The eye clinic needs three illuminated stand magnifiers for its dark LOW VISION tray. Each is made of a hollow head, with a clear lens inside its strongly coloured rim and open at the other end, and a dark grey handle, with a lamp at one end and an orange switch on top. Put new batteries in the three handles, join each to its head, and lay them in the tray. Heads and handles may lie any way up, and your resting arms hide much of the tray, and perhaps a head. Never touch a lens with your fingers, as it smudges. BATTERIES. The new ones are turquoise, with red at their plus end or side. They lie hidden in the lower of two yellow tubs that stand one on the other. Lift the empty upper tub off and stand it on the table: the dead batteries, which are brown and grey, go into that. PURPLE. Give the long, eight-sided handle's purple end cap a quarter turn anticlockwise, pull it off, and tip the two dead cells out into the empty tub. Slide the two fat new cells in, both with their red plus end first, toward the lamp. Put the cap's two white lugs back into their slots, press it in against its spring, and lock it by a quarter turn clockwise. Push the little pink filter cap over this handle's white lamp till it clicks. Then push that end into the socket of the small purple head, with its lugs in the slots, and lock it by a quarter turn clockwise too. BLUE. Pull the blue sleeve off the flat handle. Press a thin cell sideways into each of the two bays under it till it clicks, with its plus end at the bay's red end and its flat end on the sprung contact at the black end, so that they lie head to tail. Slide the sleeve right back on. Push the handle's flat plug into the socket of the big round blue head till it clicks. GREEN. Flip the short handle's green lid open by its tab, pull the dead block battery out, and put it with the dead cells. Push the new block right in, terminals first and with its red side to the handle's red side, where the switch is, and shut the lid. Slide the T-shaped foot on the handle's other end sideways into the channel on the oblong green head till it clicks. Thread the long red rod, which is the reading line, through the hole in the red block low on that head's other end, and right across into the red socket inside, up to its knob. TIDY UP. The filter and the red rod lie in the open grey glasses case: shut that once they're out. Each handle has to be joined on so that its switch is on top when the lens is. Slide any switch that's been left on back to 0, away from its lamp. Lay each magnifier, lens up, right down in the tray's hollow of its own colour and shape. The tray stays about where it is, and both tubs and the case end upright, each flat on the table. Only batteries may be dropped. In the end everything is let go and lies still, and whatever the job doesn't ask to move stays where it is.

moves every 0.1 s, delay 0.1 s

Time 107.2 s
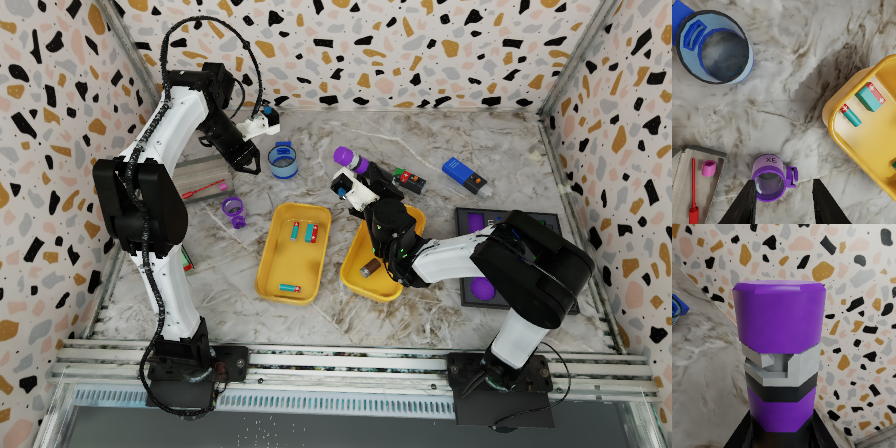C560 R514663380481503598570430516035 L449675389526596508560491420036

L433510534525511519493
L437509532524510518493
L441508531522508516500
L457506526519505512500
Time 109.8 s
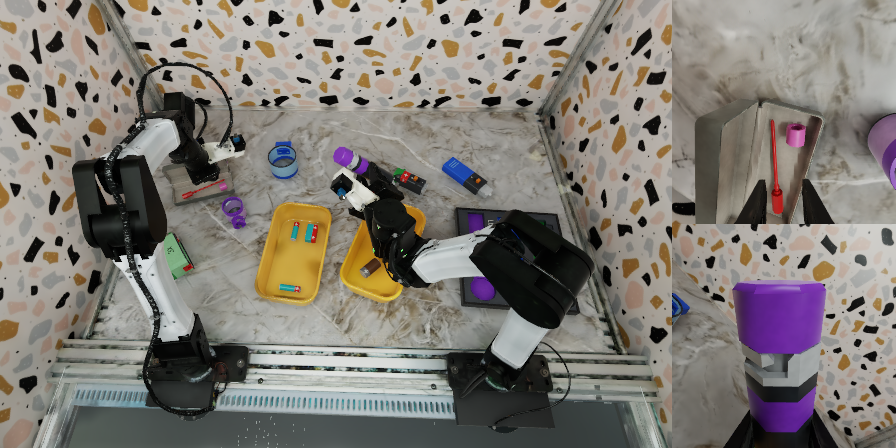C560 R514663380481503598570430516035 L421693399505596529548523415024

L501530512
L502538507499501499500
L502542503496501499500
L503539499495501499500
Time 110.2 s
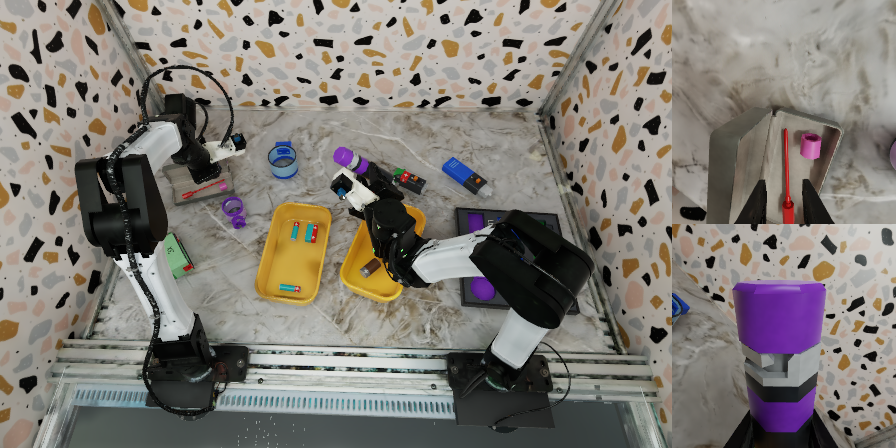C560 R514663380481503598570430516035 L421696402505594533548527416024

L504533498496501499500
L504529497497501499500
L504529497497501499500
L505529496496501499500
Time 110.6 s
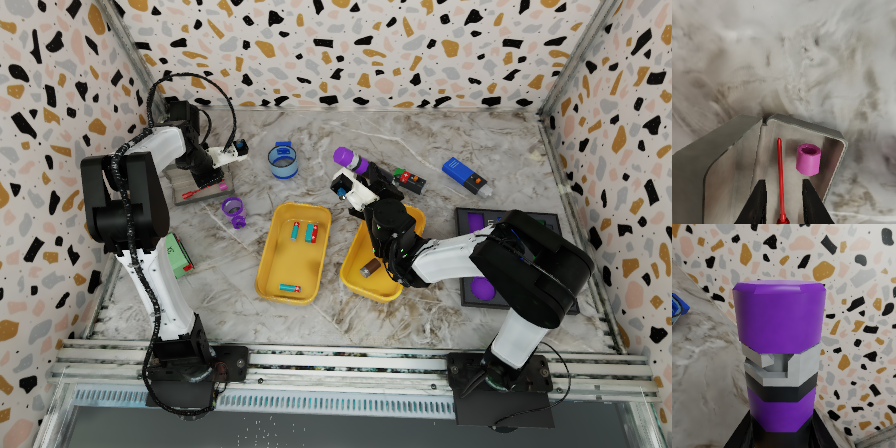C560 R514663380481503598570430516035 L421701402505594533548526416024

L505528495495501499500
L505525495495501499500
L505523495495501499500
L505522495495501499500
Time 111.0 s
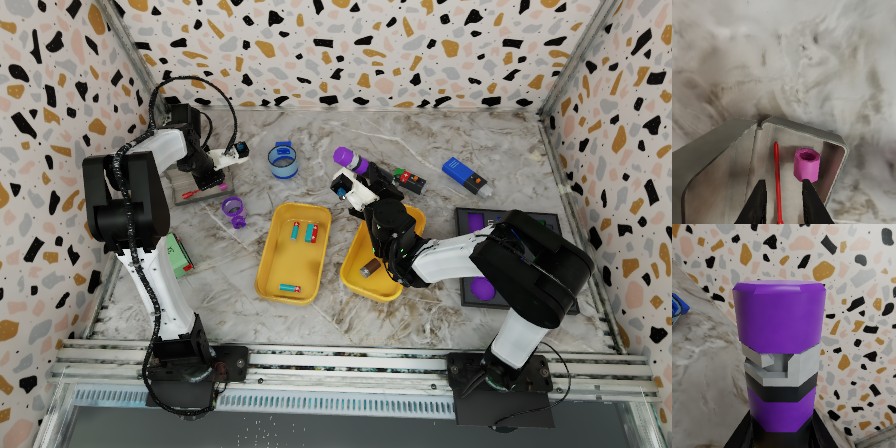C560 R514663380481503598570430516035 L421702402505594532548526416024

L505522495495501499500
L504522495495501499500
L503519495496501499500
L502515496497501499500
L503515496497501499500
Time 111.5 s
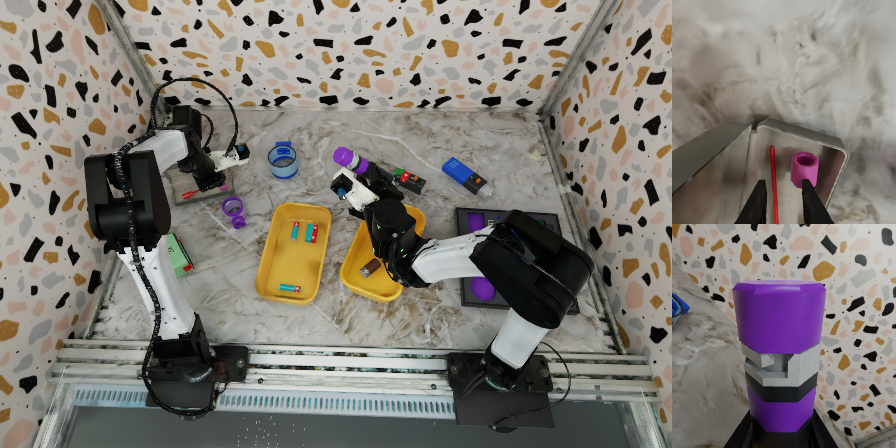C560 R514663380481503598570430516035 L421704402505595531548525416024

L502513495497501499500
L501511495497501499500
L500507496498500499500
L500503496
L500500496
L500497496
L503498496
L505498496496502499500
L504499497497502499500
L503500498497501499500
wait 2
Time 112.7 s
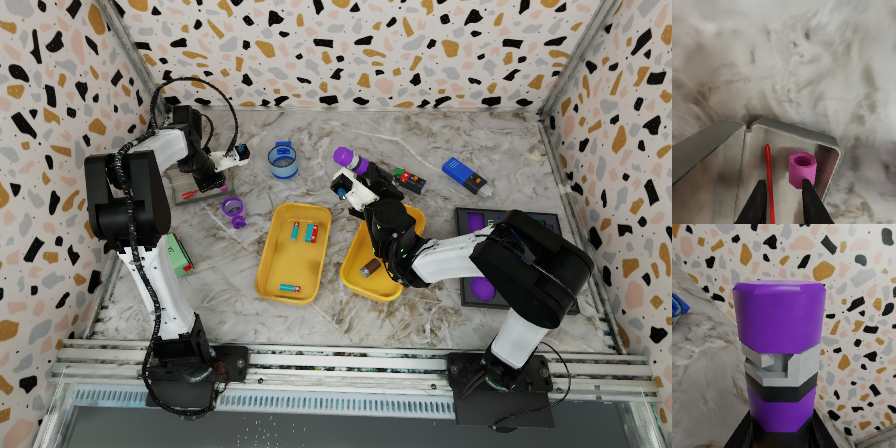C560 R514663380481503598570430516035 L421704401506595530548523415024

hold
hold
hold
hold
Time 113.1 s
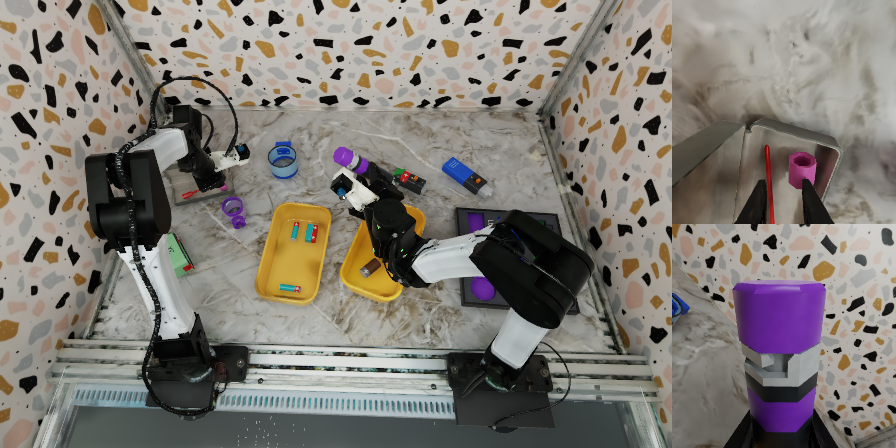C560 R514663380481503598570430516035 L421704401506596529548522415024

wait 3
L500499500
L499499499
L498499497
L498500495501499500500
L499500495
L500500494
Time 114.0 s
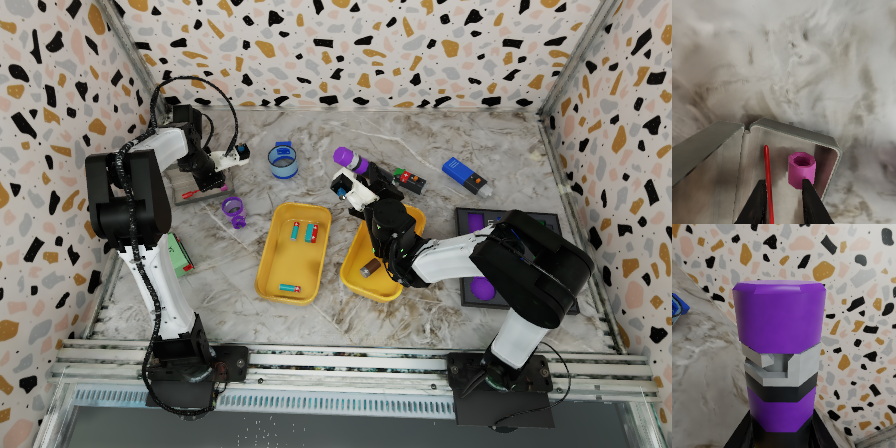C560 R514663380481503598570430516035 L421704401506596528548522415024

L500500494
L500500494
L500500494
L500500494
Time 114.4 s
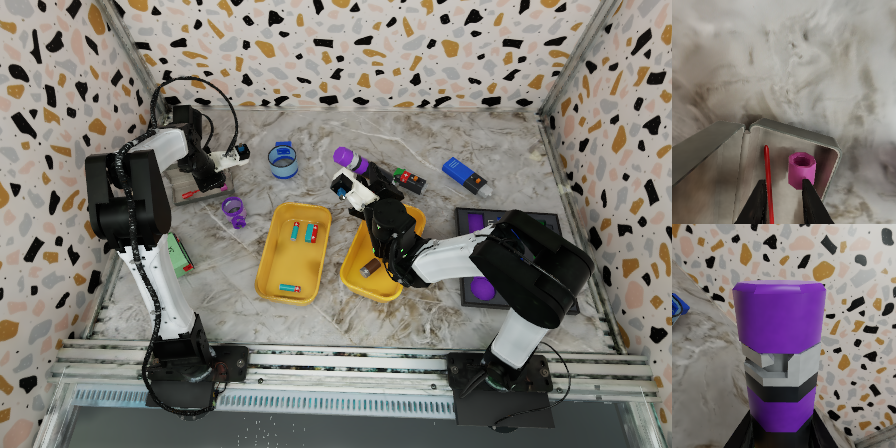C560 R514663380481503598570430516035 L421704401506595529548523415024

L500501495
L500501497
L500503499
L500504500
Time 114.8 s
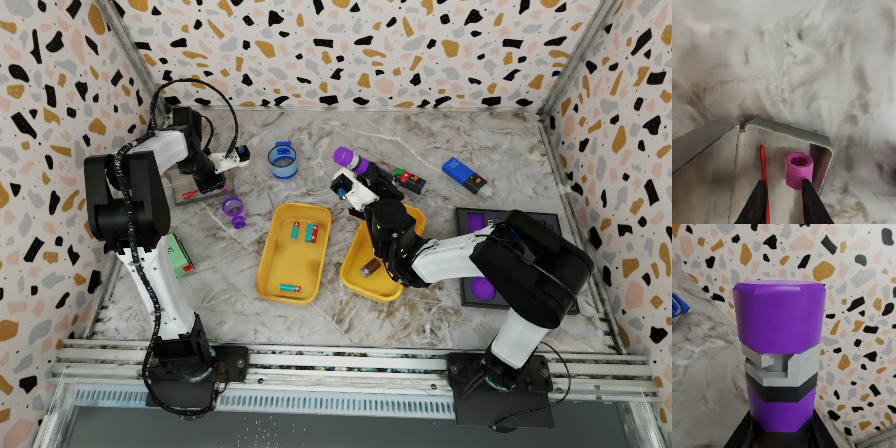C560 R514663380481503598570430516035 L422704401507595530548523415024

L501506501
L501508502
L501510502
L501511503
L500512502
L500513502499500501500
L500513502
L500513502
L499513502
L499513502
L499513502
L499513502
L500513502
L500513502
L499510502
L498508501500500500500
L497505504502500501500
L497502506504500501500
L497501508506500502500
L497501511507500502500
L497501510506500502500
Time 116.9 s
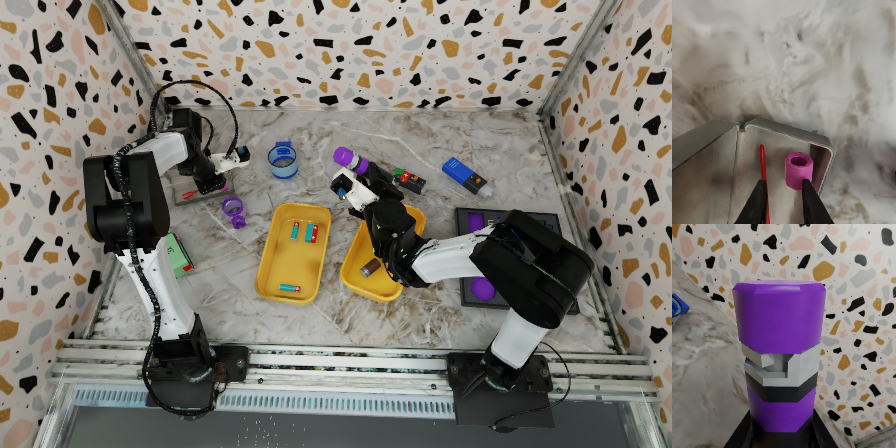C560 R514663380481503598570430516035 L422704400507595531548525416024

L497502510505500502500
L497502509505500502500
L497502509504500502500
L497502509504500502500
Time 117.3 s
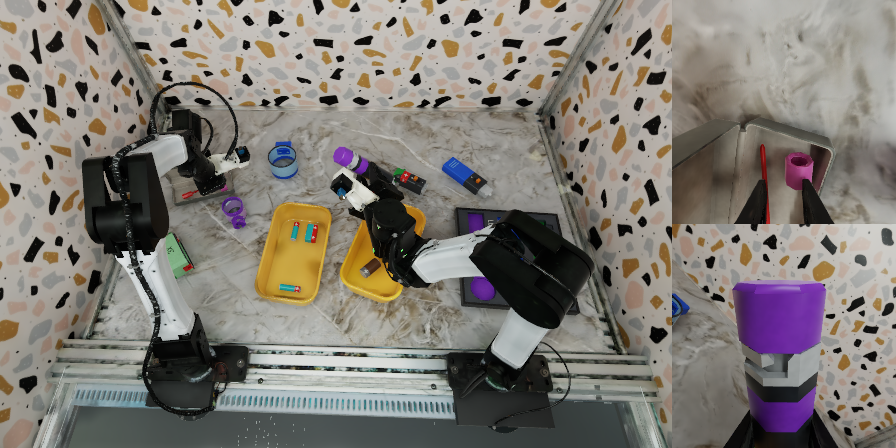C560 R514663380481503598570430516035 L422704400507594533548526416024

L497502509503500502500
L497502510503500502500
L497502509503500502500
L497502510503500502500
L497502509503500502500
L497501510504500502500
L496500510504500501500
L495498512505500502500
L495496514506500502500
L494496516508500502500
L494495518510500503500
L495496516510500503500
L497498513508500503500
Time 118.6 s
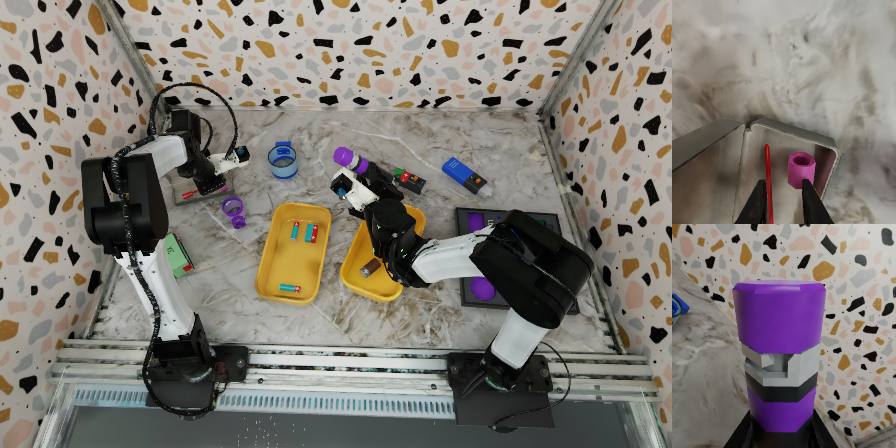C560 R514663380481503598570430516035 L421704401506593535548528417024

L497499513506500503500
L497499512505500502500
L497499511505500502500
L498500509504501502500
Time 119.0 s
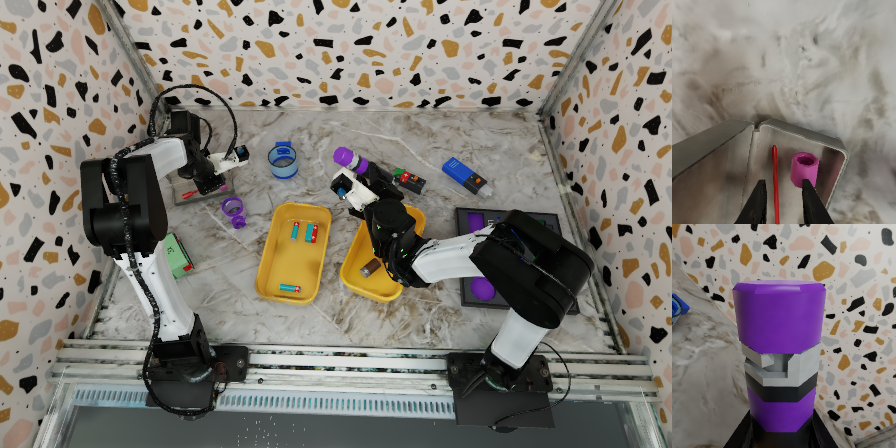C560 R514663380481503598570430516035 L421704402506592538548531418024

L498500509503501502500
L498499509503501502500
L498499509503500502500
L498499509503500502500
L498500509503500502493
L498500509503500502493
L497500509503500502492
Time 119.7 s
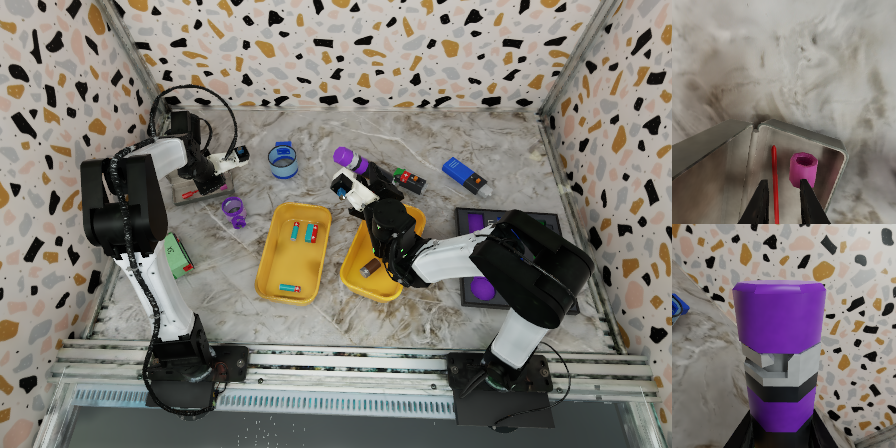C560 R514663380481503598570430516035 L421704402506592539547532418020

L497500509503500502500
L497500507503500502500
L498500505
L499499503
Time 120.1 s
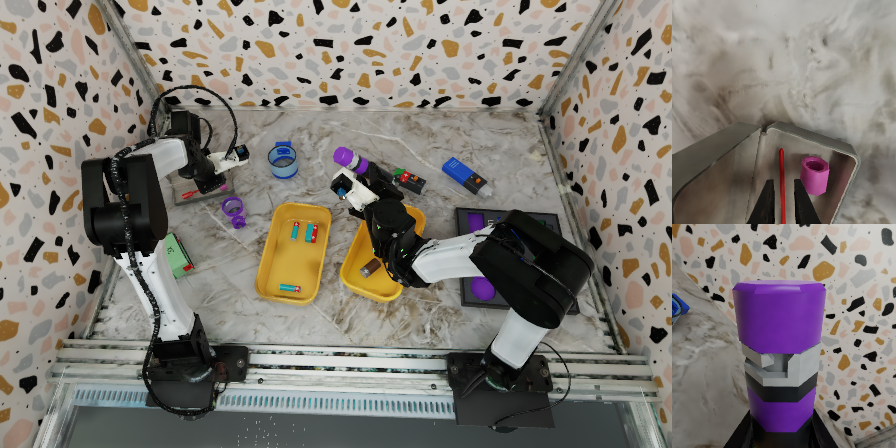C560 R514663380481503598570430516035 L420704404505591541547534419014

hold
hold
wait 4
L500501499499500499494
L500500499499500499494
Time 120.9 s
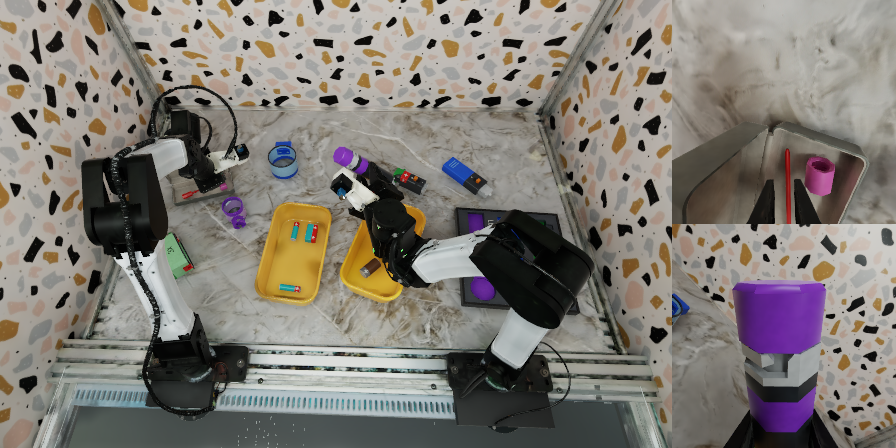C560 R514663380481503598570430516035 L420704405504591542547535419012

hold
hold
hold
hold
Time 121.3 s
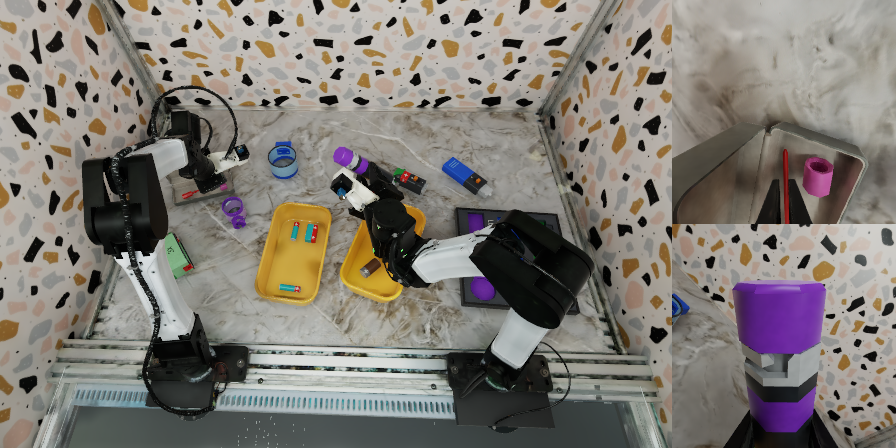C560 R514663380481503598570430516035 L420704404504591541547535419007

L501498501
L501498502
L501498502
L501497503
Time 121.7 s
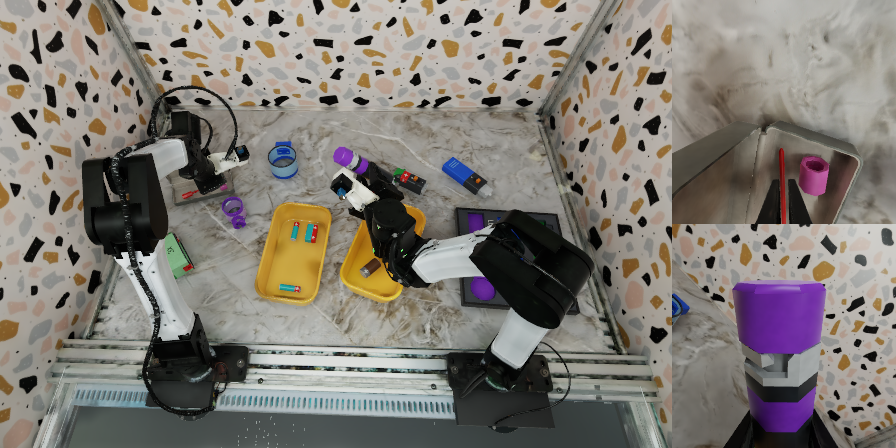C560 R514663380481503598570430516035 L420704404504591540547534418007

L500498503
L500498502
hold
hold
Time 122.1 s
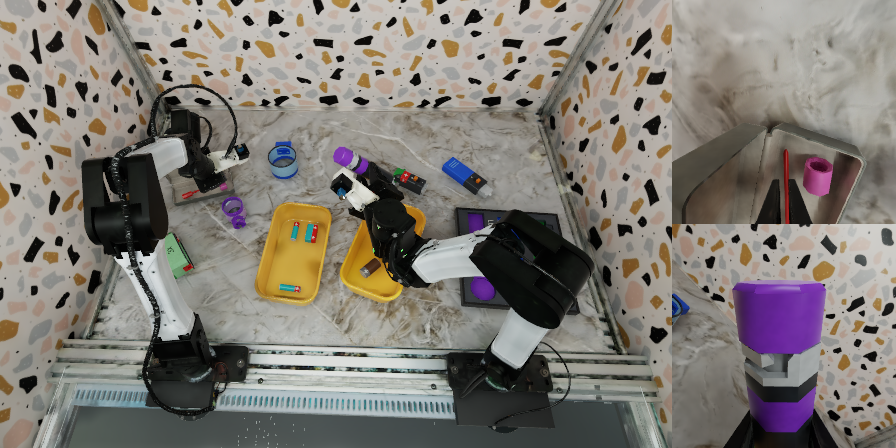C560 R514663380481503598570430516035 L420704404505591541547534419007

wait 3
L501502494497500499500
L501502490493501498500
L502502487492501498500
L502500487489502497510
L502498485487502497510
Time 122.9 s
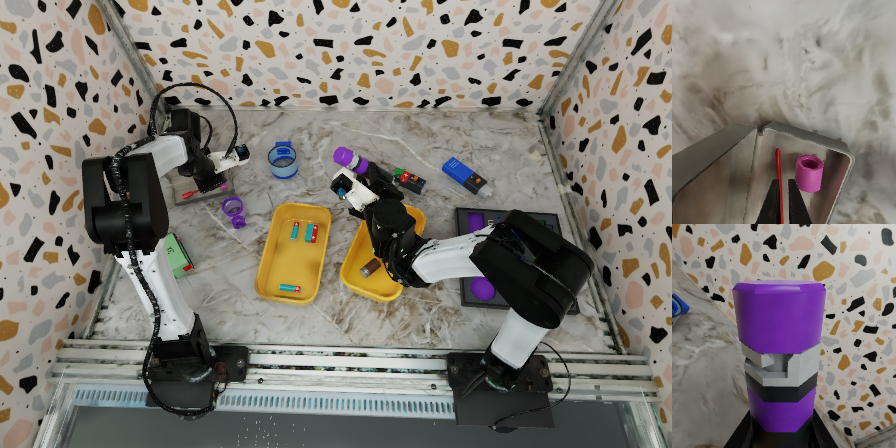C560 R514663380481503598570430516035 L421704403506593537546530417009

L501499488487502496510
L501501487487502496505
L500504486488501496507
L500506486488501497505
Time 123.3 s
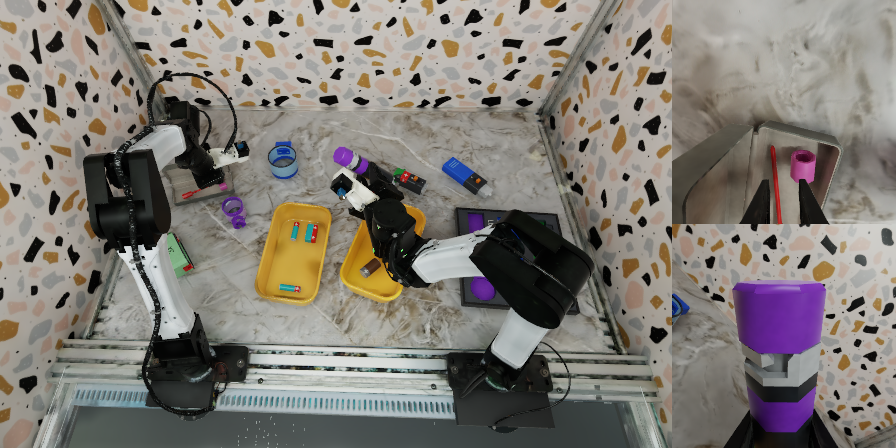C560 R514663380481503598570430516035 L422702402509596528545521413021

L500504490491501497500
L499503493494501498500
L498502495496500499500
L498501495
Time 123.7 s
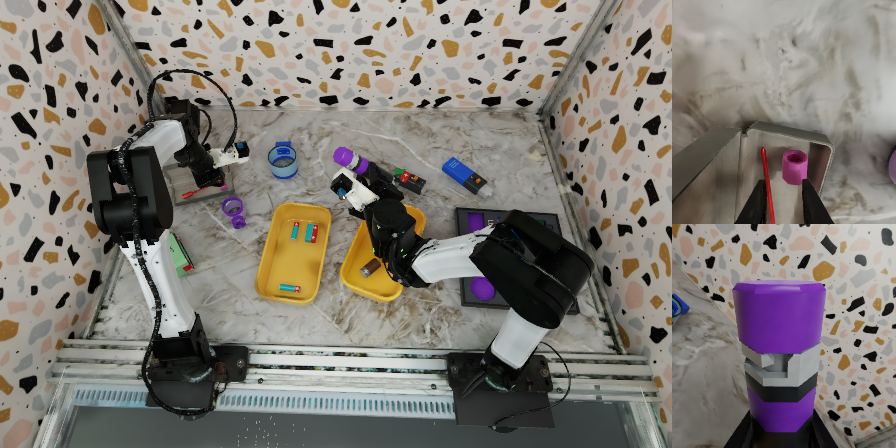C560 R514663380481503598570430516035 L422703401511597521544514411024

L498501496
L498501496
L498501496
L498501496
L498501496
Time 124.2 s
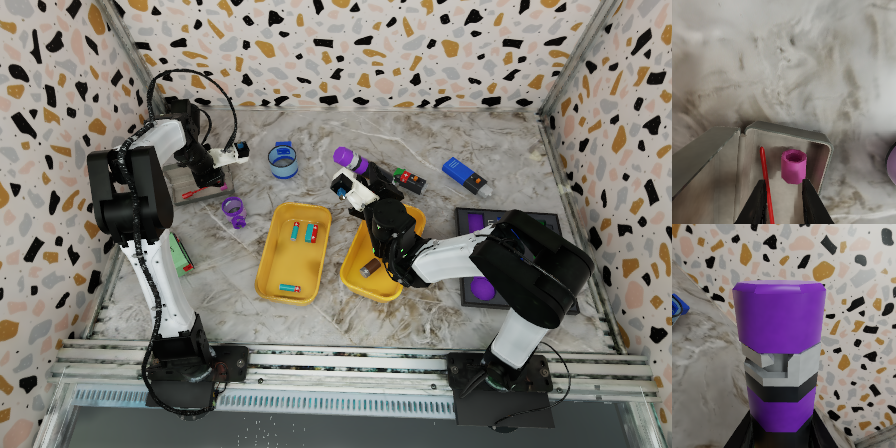C560 R514663380481503598570430516035 L422703401511597521544514411024

L498501497
L498501498
hold
hold
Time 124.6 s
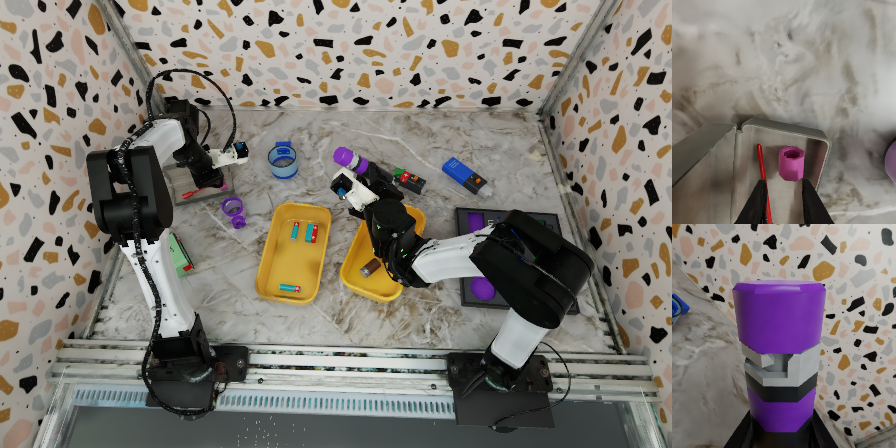C560 R514663380481503598570430516035 L421703400511597519545512411024

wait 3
L502501501
L504502501501501500500
L504504501
L504506501
L504509500
L503512499
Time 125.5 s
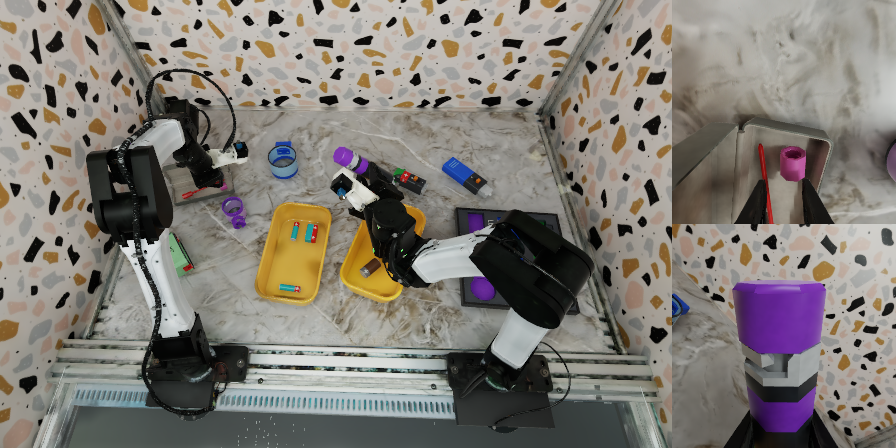C560 R514663380481503598570430516035 L421703401511597520545513411024

L503514498
L502514497
L503513497
L503511497
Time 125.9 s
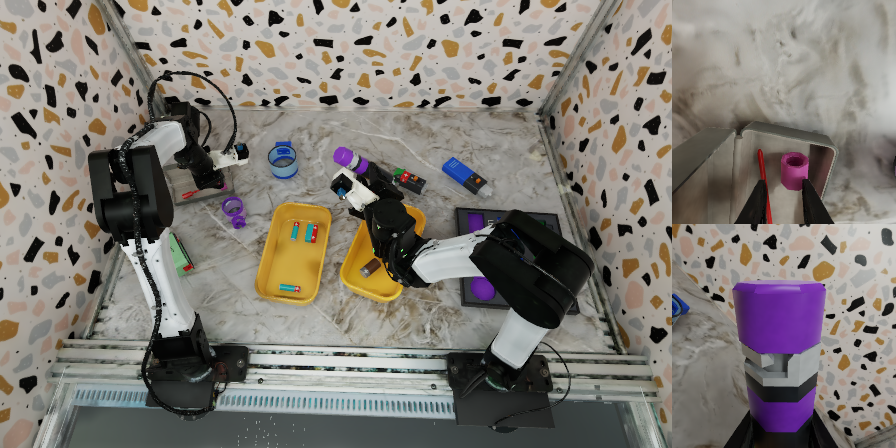C560 R514663380481503598570430516035 L421705401511597520545513411024

L503511497
L503510497
L503510498
L502510498
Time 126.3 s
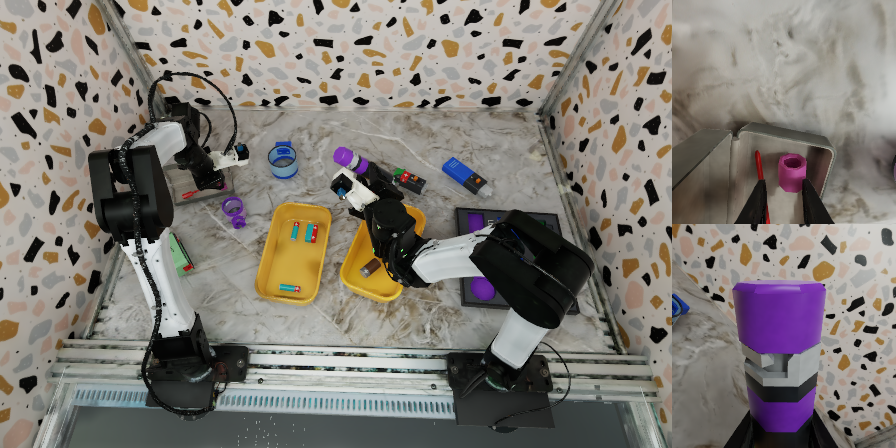C560 R514663380481503598570430516035 L421706401512597520544513411024

L502509498
L501508499
L501506499
L501502499
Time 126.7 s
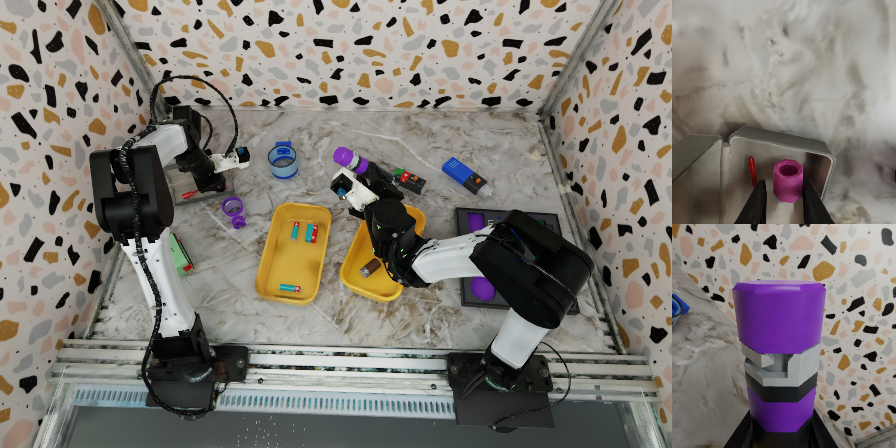C560 R514663380481503598570430516035 L422708400512597520544513411025

hold
hold
L499499498
L499499498
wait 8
R500500500498499509490 L500499499499500500482
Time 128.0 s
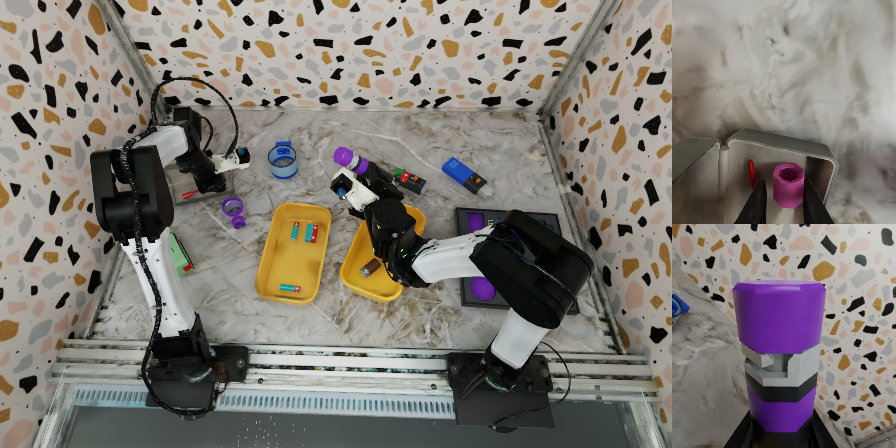C560 R514663380481503598570430516035 L422708401512597520544513411025

R500500501495499518490 L501499499499500500482
R500498502492499531490 L502499500500500500489
R500496504490499541490 L502498501500500500490
R501494505489499547490 L501498499500500500490
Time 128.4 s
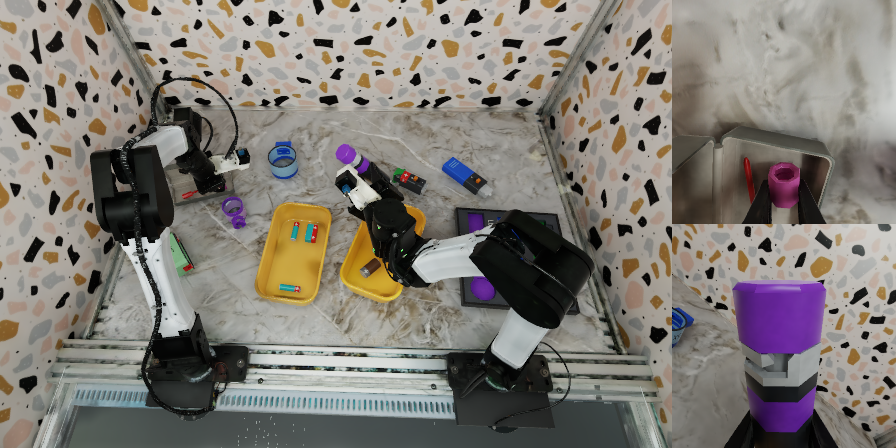C560 R514663380480503598581444518035 L421709400511597519544512411018

R501491505488499550490 L501497498499500500490
R501490505488499551490 L501490496498499499490
R501488505487499551490 L501483494
R501486505488499552490 L506470493498500497490
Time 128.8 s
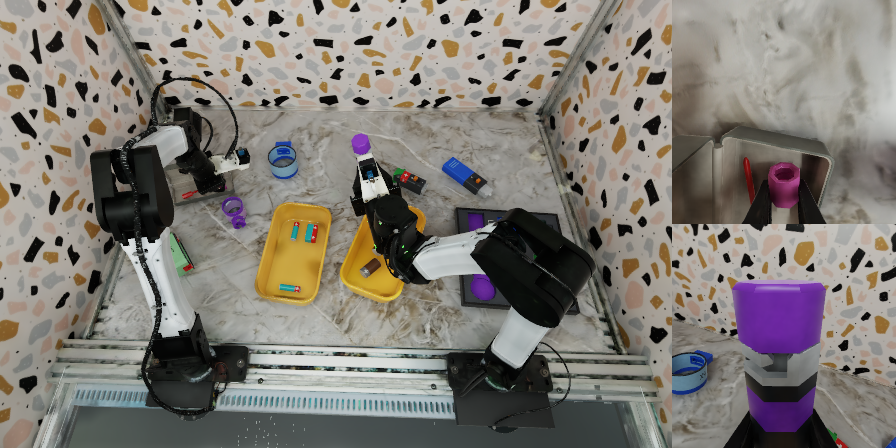C560 R514663381480502598597487520035 L421708399511598518544512411018

R502484504488499552490 L512457494499500496490
R502482504488499553490 L528448497503502491490
R502482503488499552490 L544443499507503486490
R503481504489499551490 L564446496509505481490
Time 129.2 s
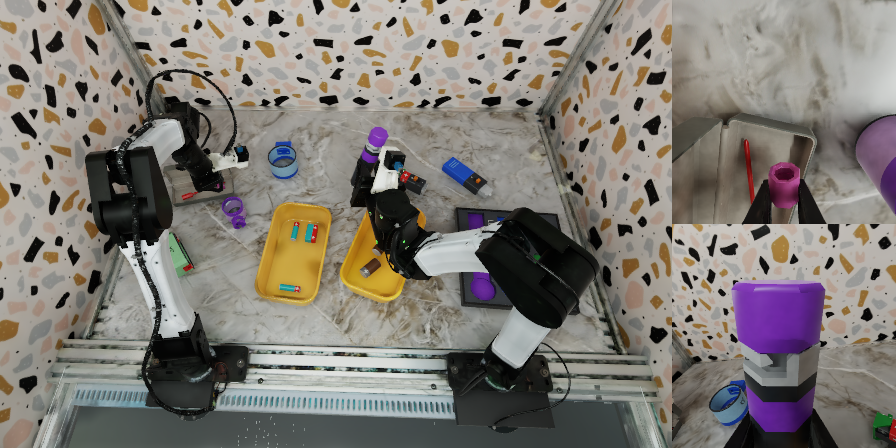C560 R515661383480501598592536518035 L424701396514598514544507410018

R503481503489499550490 L576452493509506478490
R503482503491499544490 L581460487507506476490
R503482503492499537490 L581464486506506475490
R502484502495499525490 L580463488506506475490
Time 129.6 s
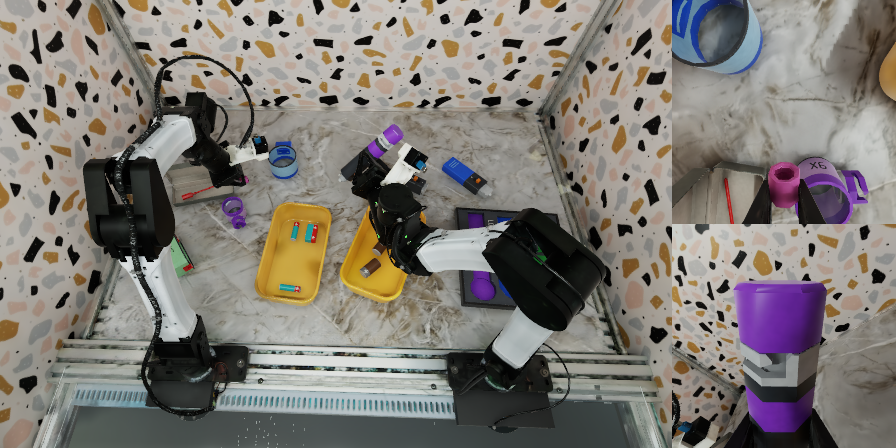C560 R516657385480500598566574513035 L444690390531594516538504407018

R503486501497499515490 L580461490507506474490
R502488499499499508490 L580458490508506474490
R502490499500499503490 L580458489508506474490
R502490499 L576459489507506476490
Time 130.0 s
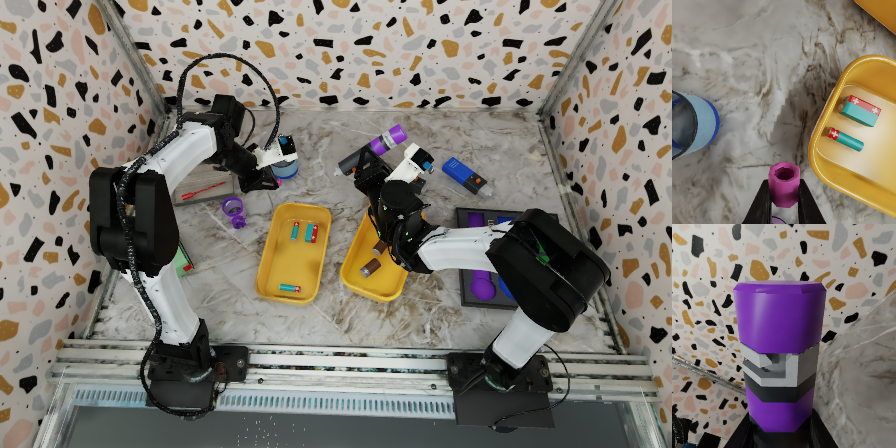C560 R516656385481499598554584511035 L466683383549586514531498405018

R502490499 L573459490506506477490
R502490499 L560463495505505482490
R502491499 L549466498504504486490
R501494500 L534470503505502490490
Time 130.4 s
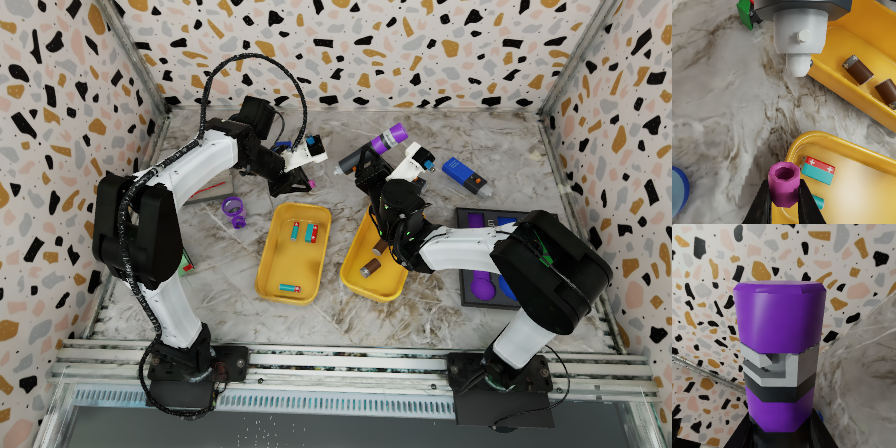C560 R516654385480499598553584512035 L485677377561578511524495403018

L526470508506502491490
L518472511507501492490
R499502500 L514474511507501492490
L513478509506501493490
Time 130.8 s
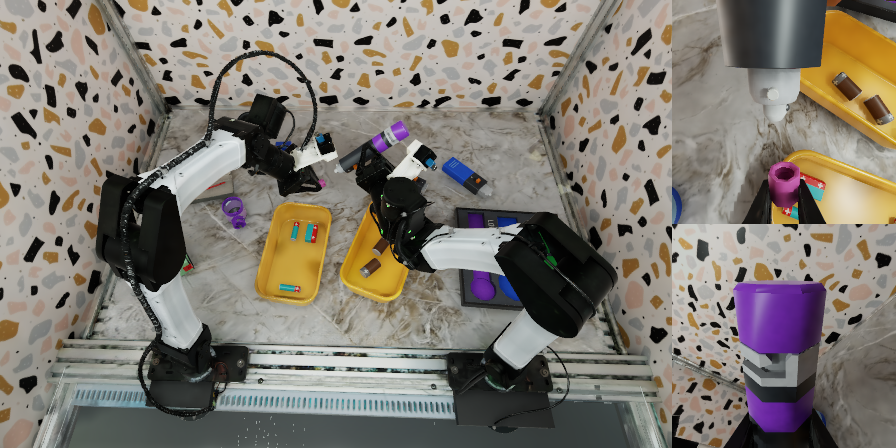C560 R516653385480499598553584512035 L489674376563577511524494403018

L513479508506502493490
L512479508506502493490
L512479508506502493490
L511481507505502494490
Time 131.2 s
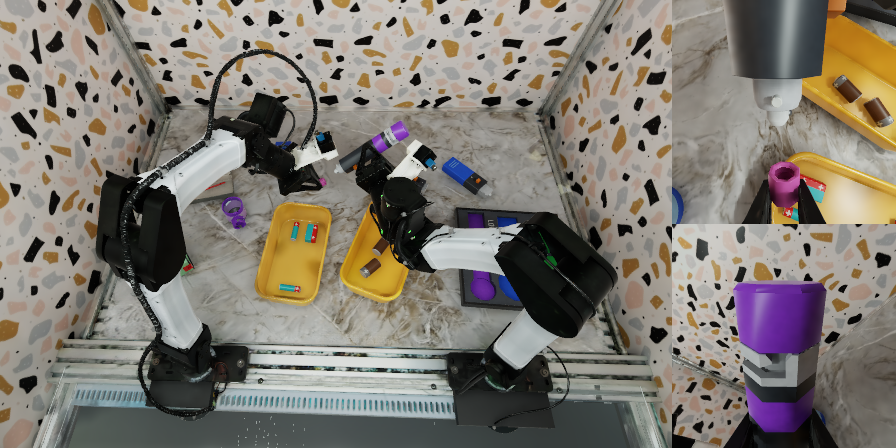C560 R516653385480499598553584512035 L490673376564576512523495403018

L508486505504501496490
L504492502502501497490
L501497500
hold
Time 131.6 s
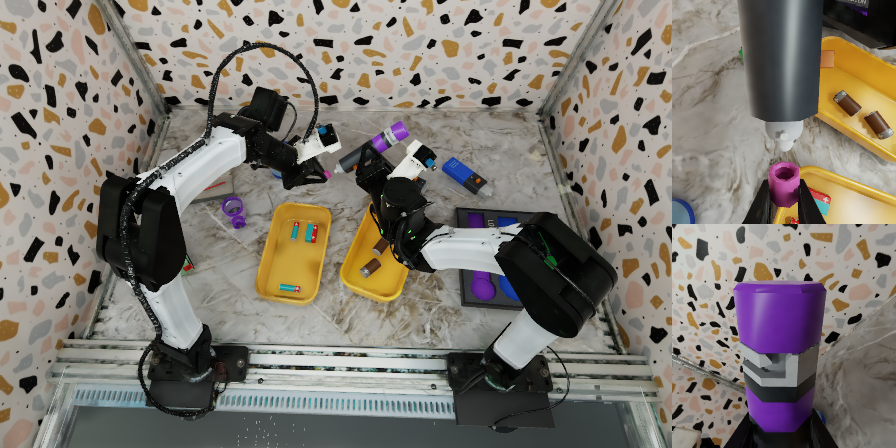C560 R516653385480499598553584512035 L493669378568572513522497402018

hold
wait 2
L501500501500499501490
L504500502501498500490
L504500502
